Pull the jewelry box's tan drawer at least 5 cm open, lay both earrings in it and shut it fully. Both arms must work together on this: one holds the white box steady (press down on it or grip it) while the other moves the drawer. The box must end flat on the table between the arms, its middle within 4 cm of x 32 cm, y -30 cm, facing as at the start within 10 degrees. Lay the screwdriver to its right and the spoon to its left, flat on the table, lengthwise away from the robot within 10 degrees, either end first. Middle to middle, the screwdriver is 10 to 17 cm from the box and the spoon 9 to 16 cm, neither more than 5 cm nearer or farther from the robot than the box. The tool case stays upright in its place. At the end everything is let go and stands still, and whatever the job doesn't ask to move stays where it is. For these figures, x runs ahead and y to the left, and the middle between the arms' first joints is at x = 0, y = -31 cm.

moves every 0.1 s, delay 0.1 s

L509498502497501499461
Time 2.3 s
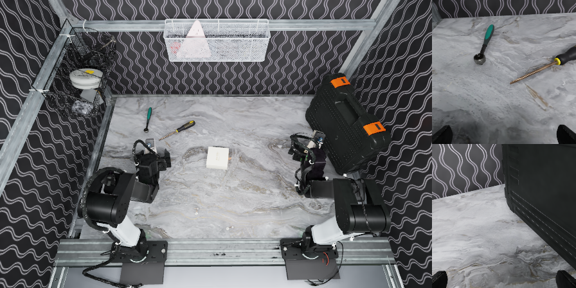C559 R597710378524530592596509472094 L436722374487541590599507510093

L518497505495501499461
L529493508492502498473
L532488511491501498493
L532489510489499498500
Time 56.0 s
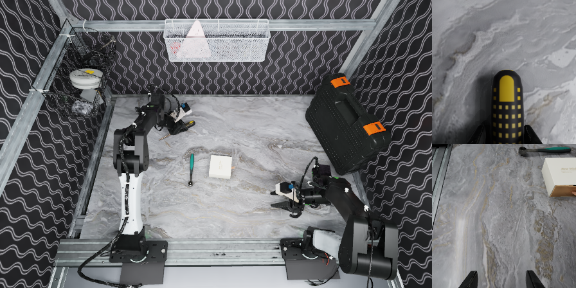C559 R553716318416553509512501599042 L466734414558577528550494414026

L495492498499499501474
L490484496499499501475
L490471491499498501475
L493458488500497500490
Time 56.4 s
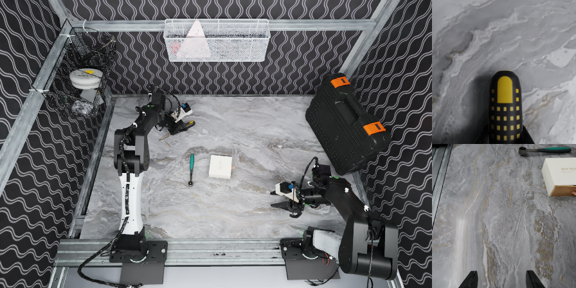C559 R553716318416553509512501599042 L466734413557578526550492414025

L507441482501492500490
L521428479503487500490
L536425476504482500490
L551429476506479500490
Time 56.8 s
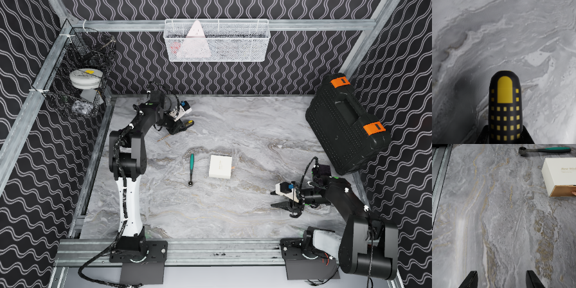C559 R553716318416553509512501599042 L470721405553580529558490419025

L558447474506474499490
L557464474505470499490
L556477475504465499490
L556482478506462499490
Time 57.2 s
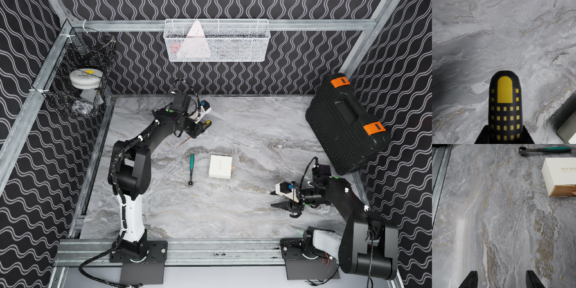C559 R553716318416553509512501599042 L493712391544582537572492432025

L555483479507461498490
L553483480509460497490
L548488483509460497490
L545496486509460497490
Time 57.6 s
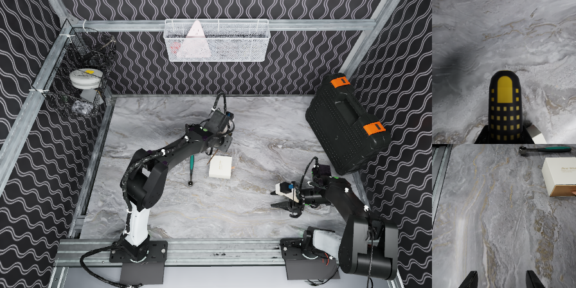C559 R553716318416553509512501599042 L517713378529583548589495454025

L542510490508462497490
L537524487506464499490
L526530488505468500490
L520528491505471500490
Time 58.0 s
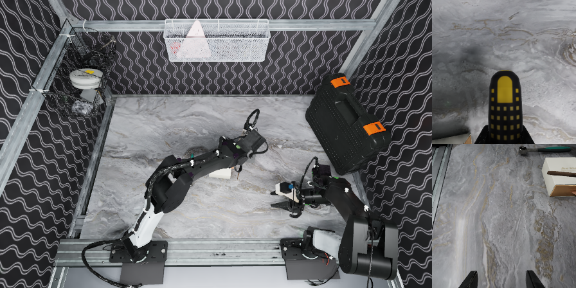C559 R553716318416553509512501599042 L536722370516581556598496479025

L509517498506476500490
L503508503507481500490
L494498507507486500490
L491492510506490501490
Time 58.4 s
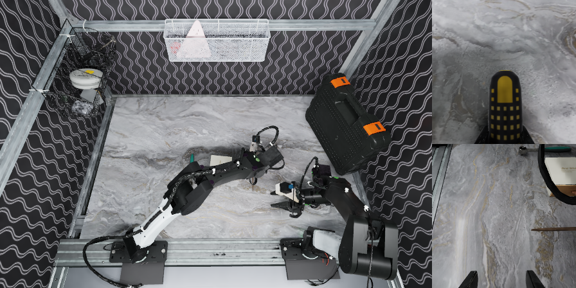C559 R553716318416553509512501599042 L542730366507581559600496494025

L491489510506493501490
L492489510506495501490
L492491509505496502490
L492492509505496502490
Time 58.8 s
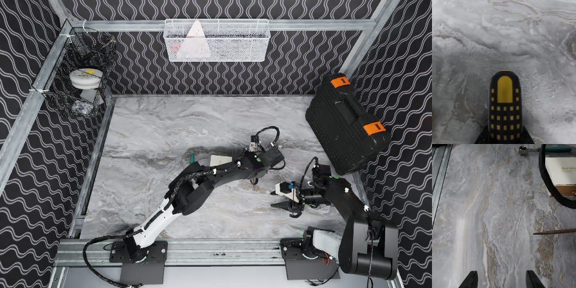C559 R553716318416553509512501599042 L541729366505580560600496498025

L494492507504497501490
L496493506503498501490
L497494504
L498495503
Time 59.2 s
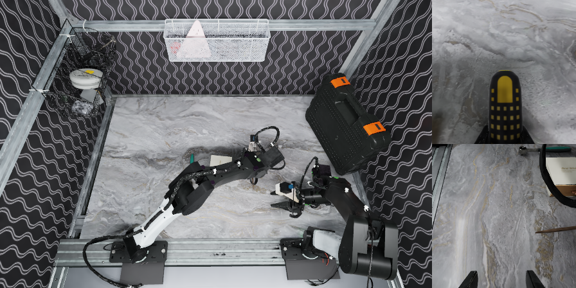C559 R553716318416553509512501599042 L540728367502578562600498500025

L499496502
L500497502
L500497501
L500497501
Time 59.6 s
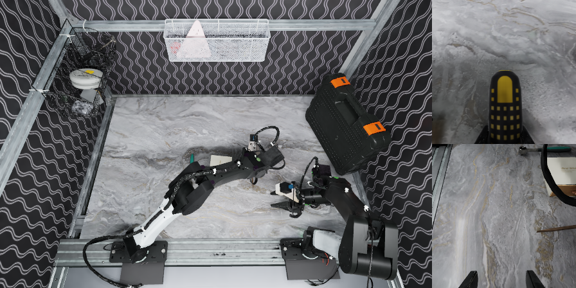C559 R553716318416553509512501599042 L539728368502578563600498500025

hold
hold
L501498499
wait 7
L503505504
L504512509
L505516512
L504524513
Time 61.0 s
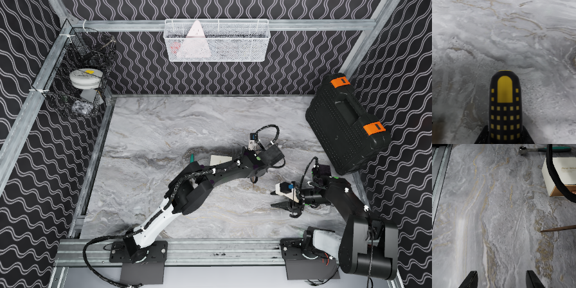C559 R553716318416553509512501599042 L540726370503577564600496501025

L503531510
L502534507
L503528503
L504521502
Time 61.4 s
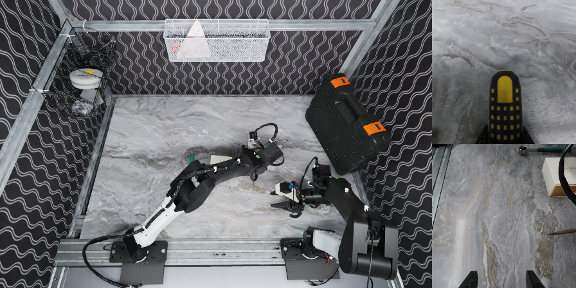C559 R553716318416553509512501599042 L540730372501577564600497501025

L504517502
L504516502
L503517501
L502516500
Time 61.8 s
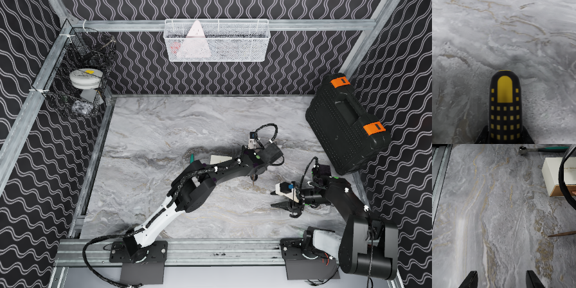C559 R553716318416553509512501599042 L541732373502577564600497501025

L500513500499501500517
L500507500499500500517
L499495496500500500515
L497489490
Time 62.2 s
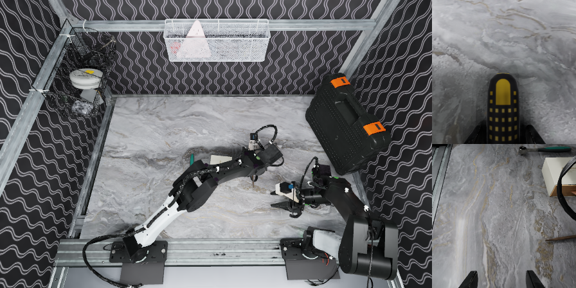C559 R553716318416553509512501599042 L541734373503577564600496500040

L496478483
L494467476
L485458470
L478453465
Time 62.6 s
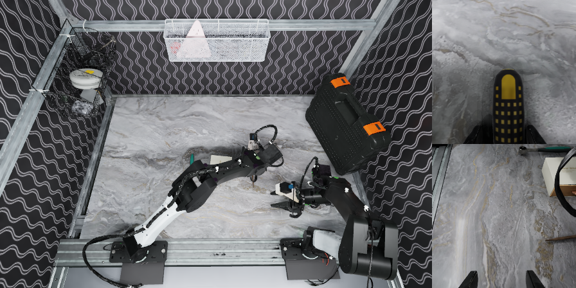C559 R553716318416553509512501599042 L540731370502578563600497500040

L467456461
L460462461
L459472464
L464479468502498499500
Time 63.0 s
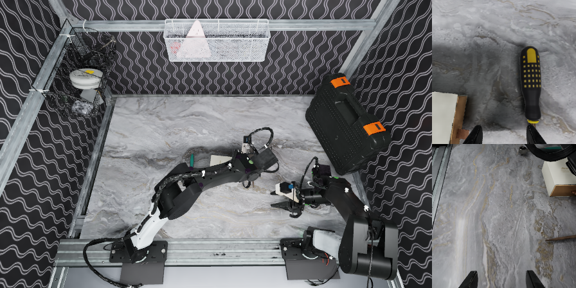C559 R553716318416553509512501599042 L528720358502579561600498499040

L474484476503498498500
L480487481503498499500
L489488489503498499500
L493489493503498499500
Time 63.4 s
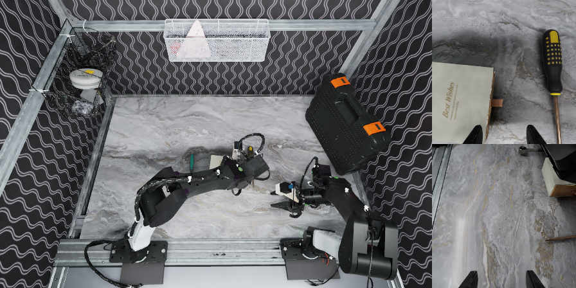C559 R553716318416553509512501599042 L522718353502579561600498500040

L495490495503498499500
L494490495503499499500
L494490495503499500500
L494489495503499500500
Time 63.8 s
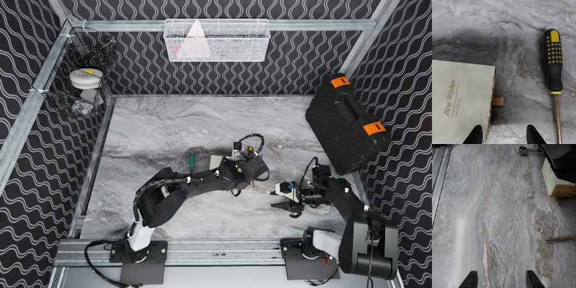C559 R553716318416553509512501599042 L522719352502579561600497500040

L496490497
L497494498
L496500499
L497503499
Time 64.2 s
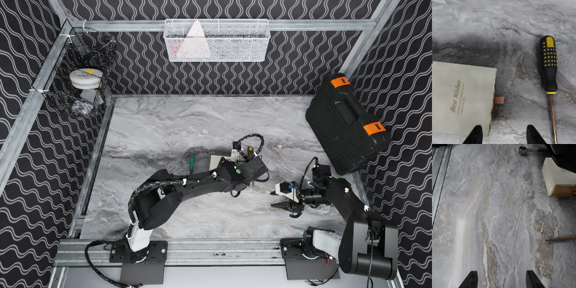C559 R553716318416553509512501599042 L522715352503577564600496501040

L497504498
L499503499
L499502499
hold
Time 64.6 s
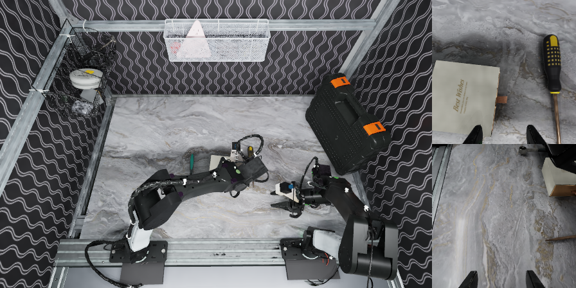C559 R553716318416553509512501599042 L521715352502577564600497501040

hold
hold
hold
hold
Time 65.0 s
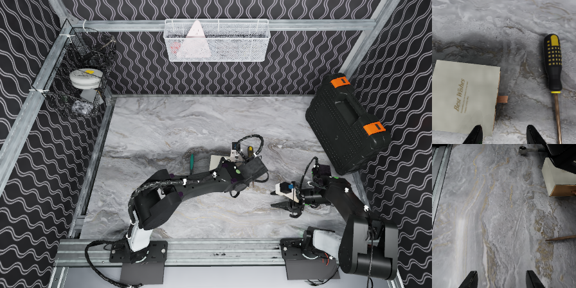C559 R553716318416553509512501599042 L521716352502577563600497501040

hold
hold
hold
hold
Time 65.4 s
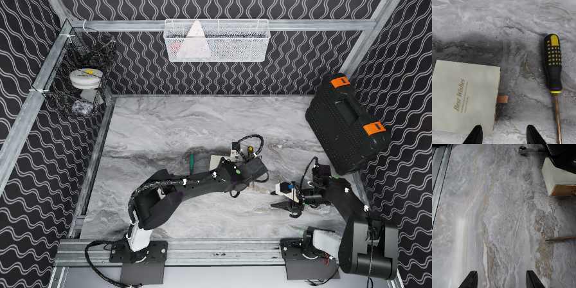C559 R553716318416553509512501599042 L521716352502577563600497501040

hold
hold
hold
hold
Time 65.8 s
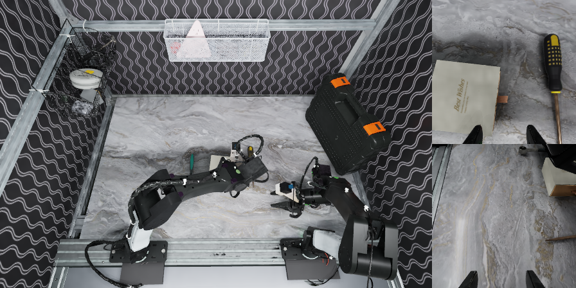C559 R553716318416553509512501599042 L521716352502577563600497501040

done
